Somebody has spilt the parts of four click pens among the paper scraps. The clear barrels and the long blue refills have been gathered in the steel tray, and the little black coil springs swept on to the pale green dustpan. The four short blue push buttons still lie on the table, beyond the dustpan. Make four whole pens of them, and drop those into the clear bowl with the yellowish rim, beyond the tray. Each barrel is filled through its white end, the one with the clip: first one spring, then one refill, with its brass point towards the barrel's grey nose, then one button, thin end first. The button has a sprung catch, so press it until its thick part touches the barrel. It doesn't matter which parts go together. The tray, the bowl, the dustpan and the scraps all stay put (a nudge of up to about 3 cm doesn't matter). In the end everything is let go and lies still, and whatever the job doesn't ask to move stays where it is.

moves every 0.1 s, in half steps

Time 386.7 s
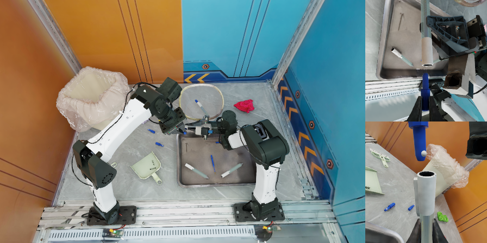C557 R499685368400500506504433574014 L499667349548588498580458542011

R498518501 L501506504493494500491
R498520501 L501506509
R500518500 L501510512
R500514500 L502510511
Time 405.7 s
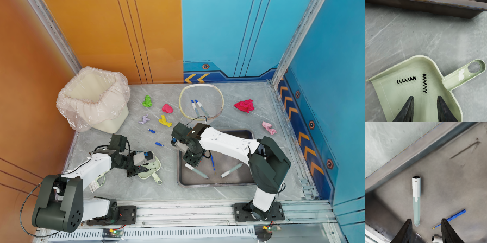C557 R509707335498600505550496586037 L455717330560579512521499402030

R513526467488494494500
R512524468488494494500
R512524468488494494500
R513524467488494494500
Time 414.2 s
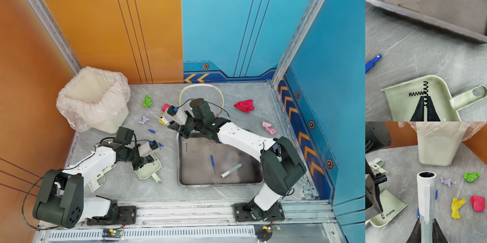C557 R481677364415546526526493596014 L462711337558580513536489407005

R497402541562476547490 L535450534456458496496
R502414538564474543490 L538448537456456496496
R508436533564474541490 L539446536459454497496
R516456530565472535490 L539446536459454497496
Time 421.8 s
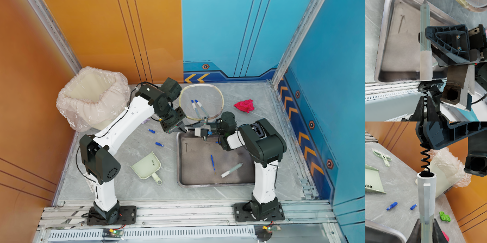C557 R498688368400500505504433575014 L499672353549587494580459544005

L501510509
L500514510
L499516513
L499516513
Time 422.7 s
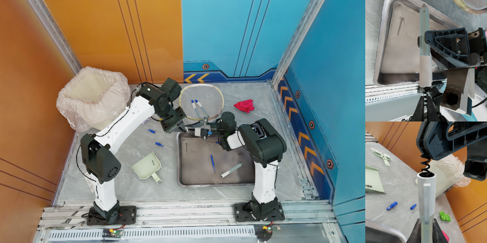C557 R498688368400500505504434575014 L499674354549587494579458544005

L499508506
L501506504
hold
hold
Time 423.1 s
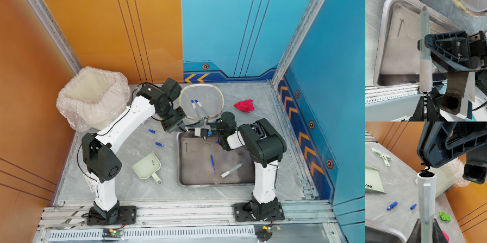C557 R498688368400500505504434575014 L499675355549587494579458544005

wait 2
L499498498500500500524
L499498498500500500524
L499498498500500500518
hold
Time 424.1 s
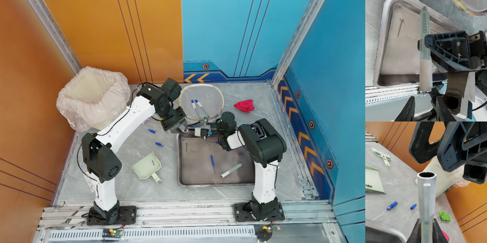C557 R498688368400500505504434575014 L499675355549587494579458544028

R509478520498514504490 L493488500
R521456541495526506490 L486476500
R522454543493528507490 L487474502
R534438552492536513490 L483464504
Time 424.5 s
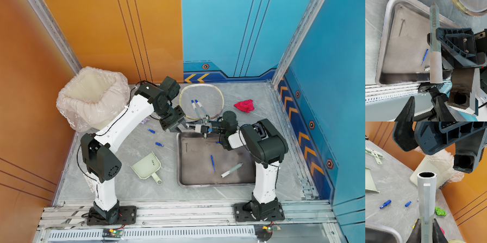C557 R500686372401499514511436576014 L498672355549587494580459544028

R539430556489542515490 L482464502498502501500
R551428560486548519490 L500486500500504510500
R558428560484550523490 L518512498500508517500
R564432558483550524490 L532544490500508524500
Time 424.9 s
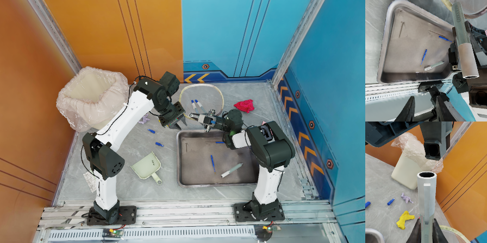C557 R506678380406494534531443576014 L498670356546588494581461543028

R567438556480550528490 L541556486502510528500
R571444551482550530490 L543556485504508527500
R575446545483550531490 L542550493508506526500
R577452542483548531490 L540550494510504525500
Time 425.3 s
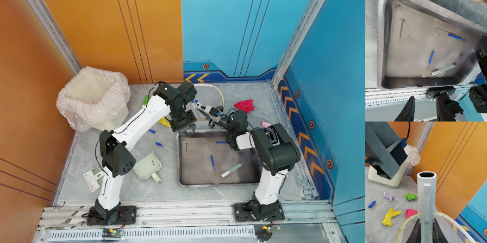C557 R515675387417491555553457573014 L506680353534594491589471535028

R582454538484548533490 L540550494511504526500
R585458536485548535490 L539552490513504525500
R588466529484546537490 L541552489514504524500
R590472525484546537490 L540552487514502524500
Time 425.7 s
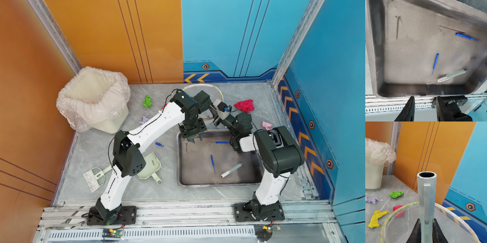C557 R526675392433490573573474563014 L513689349522597492594481529028

R590476521487546538490 L542550490516502523500
R591478515489546537490 L543550492518502522500
R593482511489544537490 L541550489519504521500
R597486506491544536490 L539548486519504521500
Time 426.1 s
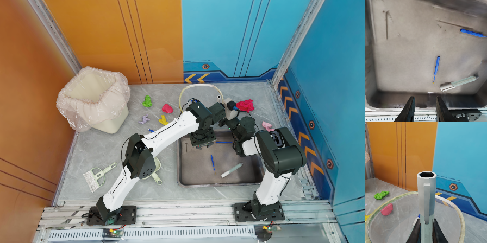C557 R538679395451493587587493549014 L520697345512599496597490523028

R597490504492546537490 L539548483521504520500
R595496497493546536490 L539546483522504519500
R595500493493546536490 L538548481522504519500
R591504488494544533490 L535546483523504516500
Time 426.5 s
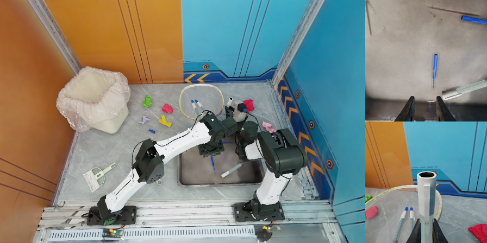C557 R550685394471498596595510529014 L527706340503600503599497516028

R585504485497540531490 L529542490522502514500
R571500487499534527490 L521534495521500512500
R560494488503530522490 L511526502516498509500
R550494488504524517490 L506520508513496505500
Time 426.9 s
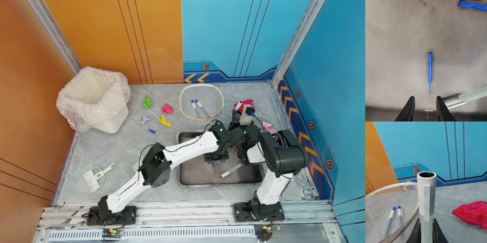C557 R559690393487502599597522513014 L531711337498600508599501513028

R543494488505520514490 L502514511509496503500
R536494489505518511490 L497516507508496504500
R530492491507516510490 L495518506506496505500
R526492492506514508490 L493518505507496507500
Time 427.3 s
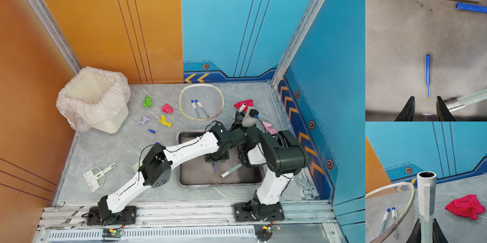C557 R563691391494504600596527505014 L531713338499600509599500513028

R526494492505512507490 L493516505506496505500
R526494492505512507490 L495516503506496505500
R523494491505512507490 L494518502506496505500
R520492494506510505490 L495510503506496505500
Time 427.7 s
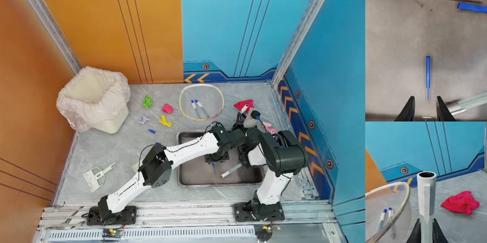C557 R565693390497505600596529501014 L531714338498600510599500513028

R515490494507506503490 L494508502506498505500
R512486496507504503490 L494504502506498505500
R509484496508504502490 L494504502506498505500
R508484497508504502490 L494504502506498505500
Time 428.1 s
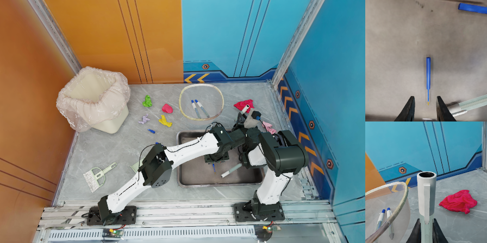C557 R566693390498506600596529500014 L531715338498599511599501514028

R508484497508504502490 L496504501505498504500
R508486497507504503490 L496504501
R506490498
R504494499
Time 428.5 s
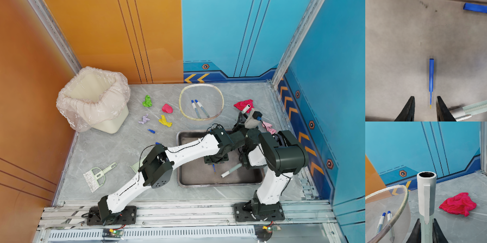C557 R567691390500503600595530499014 L530716338496599512599503514028

L501496502
L503496501
L502496499
L502496499
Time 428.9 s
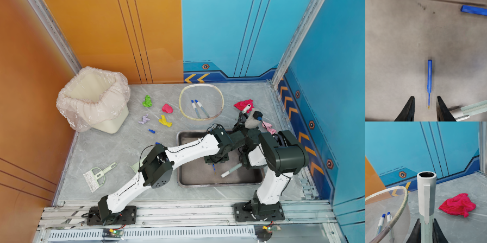C557 R567691390500502600595531499014 L531716339496599513599502514028

L502496499
L502496499
L502496499
L502496499
L500496500
L502496499
L500496500
L502496499
L500496500
L500496500
L500496500
L500496500
L505510507500500500491
L506522513500500500491
L509528516500500500495
L510536515
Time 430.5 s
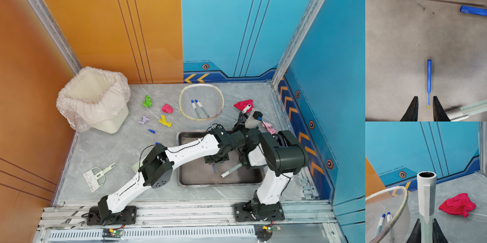C557 R567691390500502600595531499014 L531716339497599513599501514020

L508544512
L504550509
L500546507
L496548505496502505500
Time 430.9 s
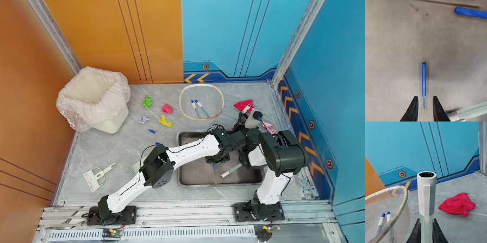C557 R567691390500503600595531499014 L533717340499599514599499514020

L493552505496502505500
L493554505496502505500
L493552505496502505500
L496542505
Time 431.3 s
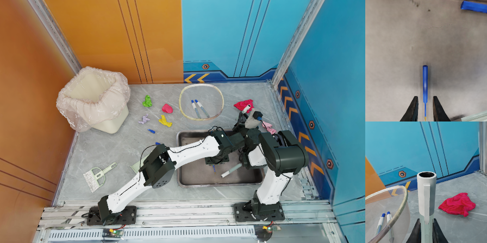C557 R567691390500503600595531499014 L532721340498599514599500514020

L496536505
L495534503496500505500
L493532505496500505500
L493532505496500505500
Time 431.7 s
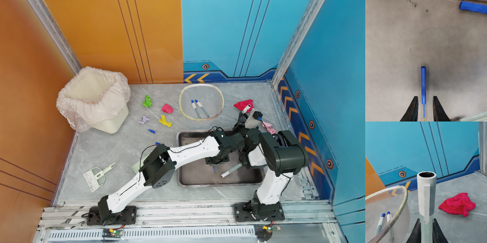C557 R567691390500503600595531499014 L533721340499599514599499514020

L493532505497500507500
L492530503496500505500
L495520503
L499504506
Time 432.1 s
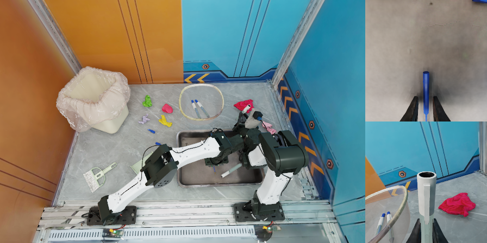C557 R567691390500503600595531499014 L532725339496599512599502514020

L499500506
L499500506
hold
hold
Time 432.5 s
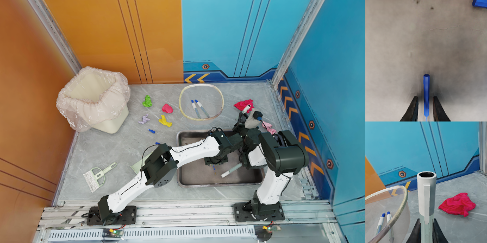C557 R567691390500503600595531499014 L532725340497599512599502514020

hold
hold
L501500497501502502481
L501498497501502502481
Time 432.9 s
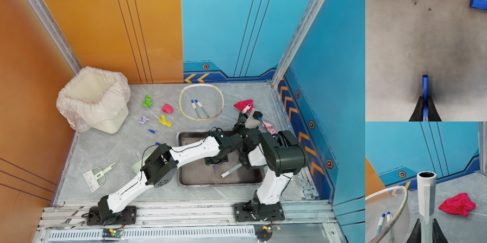C557 R567691390500503600595531499014 L532725341497599512599501514006

L502498499501500502494
hold
hold
L498498497
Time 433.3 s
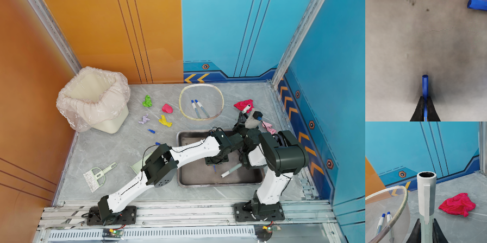C557 R567691390500503600595531499014 L532725341497599513599501514005

L498498497
L496498498
L497498499
hold
hold
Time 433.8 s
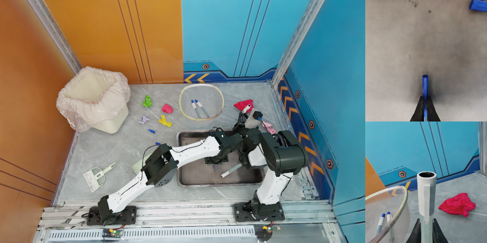C557 R567691390500503600595531499014 L532725341496599513599502514005

hold
hold
hold
hold
L503468501
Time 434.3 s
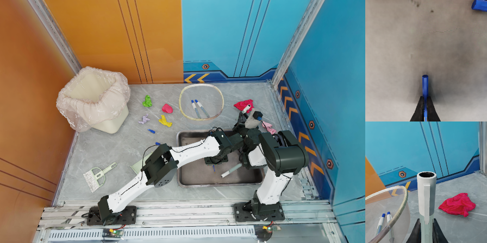C557 R567691390500503600595531499014 L532725341496599513599502514005

L504440502501502497496
L510418518505510487496
L509416530508518480496
L503436525508520483496
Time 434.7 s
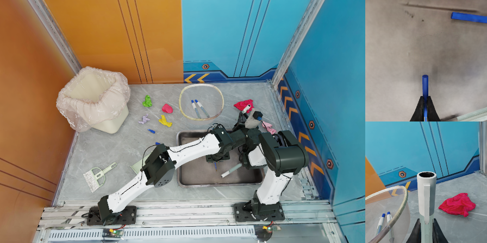C557 R567691390500503600595531499014 L533718342499599514599500511005

L508416540515524473496
L516400552521528464496
L519388560528534456496
L524380566532538451496
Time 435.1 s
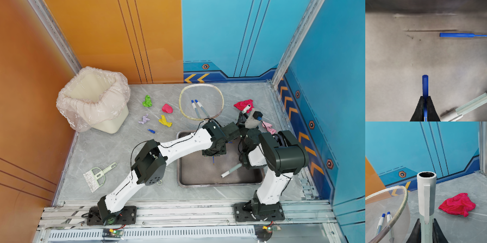C557 R567691390500503600595531499014 L531710348510597520600490499005

L523378565538538452496
L523378562542540452496
L517378556546540454496
L513376554550540456496
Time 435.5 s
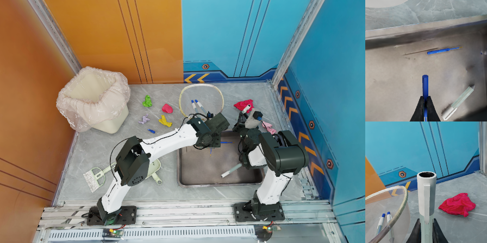C557 R567691390500503600595531499014 L529699355527591531596477482005

R468500495502490499490 L512378550549534459496
R438500491502482499490 L515382546547530463496
R414500489500476500490 L513388540546528464496
R424500489500478500490 L514404531537522469496
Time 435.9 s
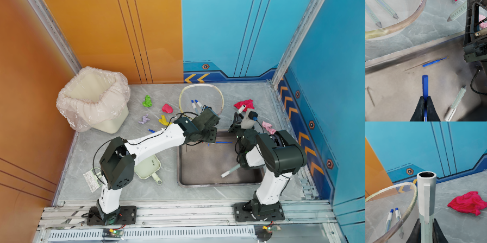C557 R559691389493503600595531506014 L527690359540582540590472467005

R427500485500480500490 L507406527537520472496
R424500482500478500490 L504400527538520471496
R412500478500476500490 L495394525543522471496
R429502481500480500490 L500398524538518471496
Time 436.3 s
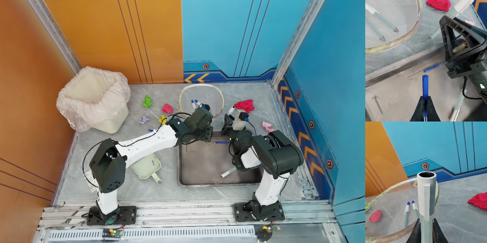C557 R547691387481502598594531517014 L524686361547576546586472458005

R432502479500480500490 L500392524541518472496
R429502474500480500490 L499392520544518472496
R414502467500476500490 L490394517547518473496
R430502473500480500490 L494400516541516474496
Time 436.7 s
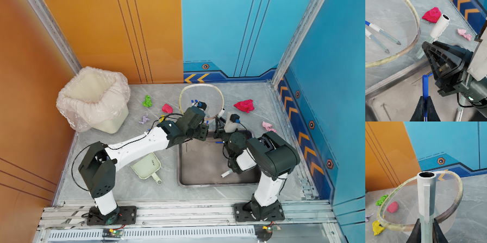C557 R535691383470502595591531528014 L521680363552568551583474450005

R436502471500480500490 L492392517545516474496
R434502468500480500490 L491390516547516473496
R421502460500476500490 L482390512551516475496
R432502464500480500490 L489394512543514475496
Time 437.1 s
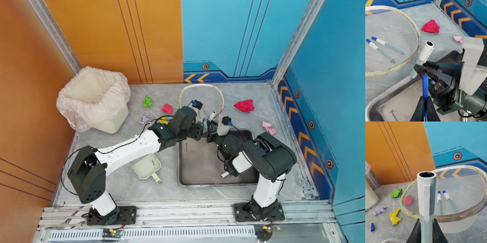C557 R525691378459503591587531538014 L517675363557560557579478443005

R438502463500480500490 L488390511546514475496
R437500458500480500490 L485392506549514476496
R424500450500476500490 L475392503552514476496
R439500457500480500490 L483396504546512478496
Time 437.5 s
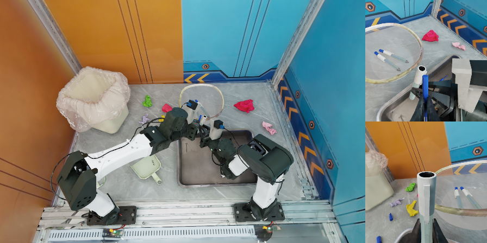C557 R514691372449502586582531548014 L513670364560551561577484438005

R445502455500480500490 L482390502550512478496
R443502452500480500490 L479394498553512478496
R433502442500476500490 L468398493554510480496
R444502451500480500490 L476398497549510479496
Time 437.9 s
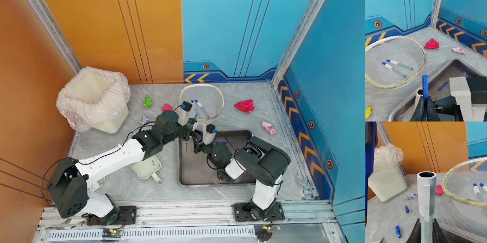C557 R505691364440502580577531557014 L508666363563541566575492434005

R455502456500482500490 L484402499544508479496
R462502458502484499490 L491414497540508480496
R461502457502484499490 L490428492535508481496
R464502459502484499490 L488430494534508482496
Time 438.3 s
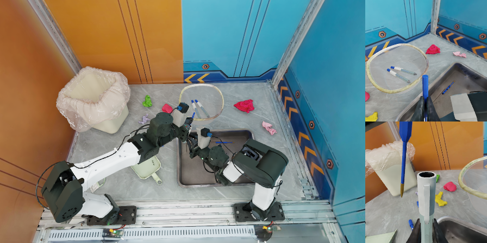C557 R499691359434502575572531562014 L506664363564535568574496432005

R472502466502488499490 L489426495532506480496
R478502471502490499490 L492422496531506481496
R481502476502492499490 L494424495531506481496
R484502480502492499490 L495430496528506481496
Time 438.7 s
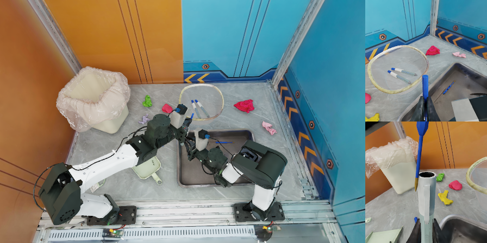C557 R497691356432503573570531564014 L505664362566533568573498431005

R488502482502494499490 L495438496526504482496
R489502484502494499490 L493444497525504483496
R490502485502494499490 L493450497525504483496
R490500485502494499490 L493450497523504484496
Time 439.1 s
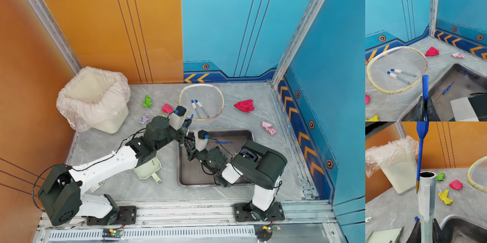C557 R496691356432503573570531564014 L505665361567531568572498431005

R490500485502494499490 L494448499523504484496
R491498487 L494442502521502485496
R493498490 L493440505524500486496
R495498493 L493438505524500486496
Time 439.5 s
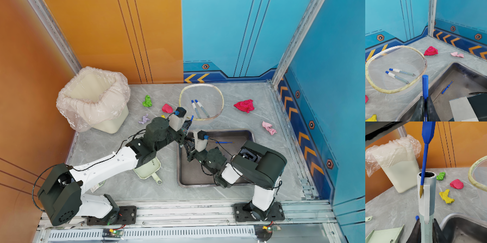C557 R496692355431503573570531565014 L505665360567531567571498430005

R495498493 L492438506524500486496
R497498495 L495438506521500485496
L497440509520498486496
L498448511517498486496
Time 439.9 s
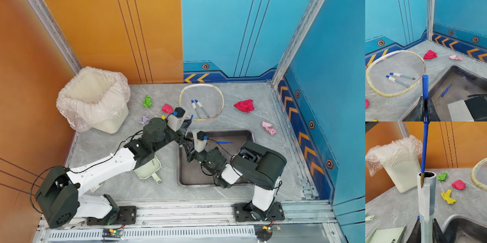C557 R495691354430502572569530566014 L505662360569526568570499429005

L495462511513498491496
L497474509510498493496
R505502507 L505490497
R507500510 L514500488
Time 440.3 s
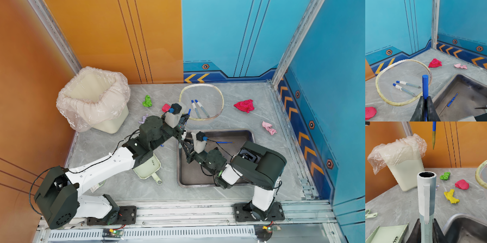C557 R494691353428502569567529568014 L503657363567518572573502431005

R507502510 L511508488496506501496
R506502508 L509510489496504501496
R505500507 L508510490496504501496
R503502505 L507508493
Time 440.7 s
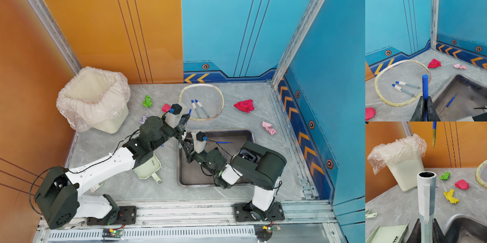C557 R494691353428502570567529568014 L503657362568518571572502431005

R503502505 L502508496
R503502505 L501508497
R502502503 L501508497
L501508497
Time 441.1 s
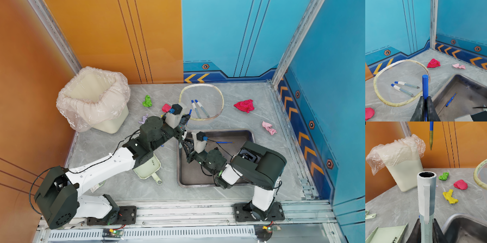C557 R495691354429502570568529567014 L503657362568518571572501430005

L501508497
L500506500
hold
hold
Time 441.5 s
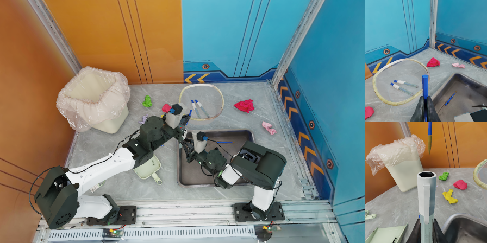C557 R495691354429502571568530567014 L503657362569519570571501430005

hold
L499508498
L497512495
L497512495
L497506495
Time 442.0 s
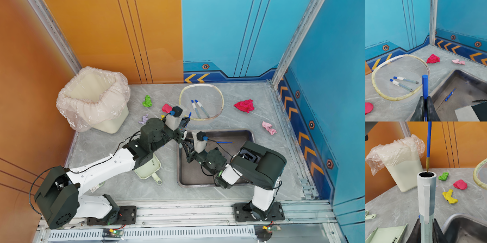C557 R495691354429502571568530567014 L503661361568522570571501430005

L497498495
L498492497504498495496
L499484498505498494496
L501478502507498493496
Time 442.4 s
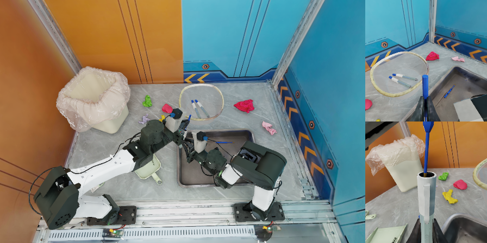C557 R495691354429502571568530567014 L503663360568523569571500430005

L499478503507498493496
L498480504505498494496
L498480504507498495496
L499482503507498495496
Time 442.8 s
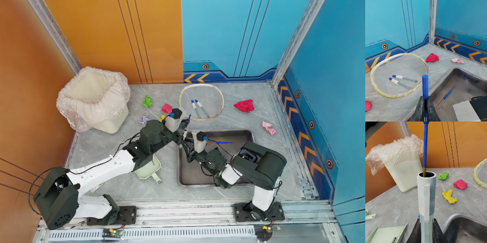C557 R495691354429502571568530567014 L503662360569521569571500430005

L499488503
L499494503
hold
hold
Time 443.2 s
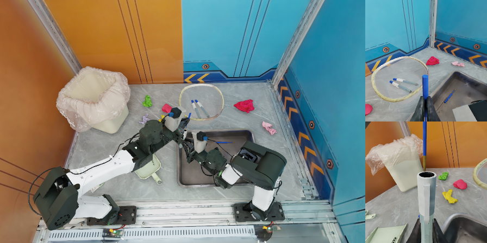C557 R495691354429503571568530567014 L503660360569519570572500430005

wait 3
L500506500
L499510503
L498512501498500501496
L498514501
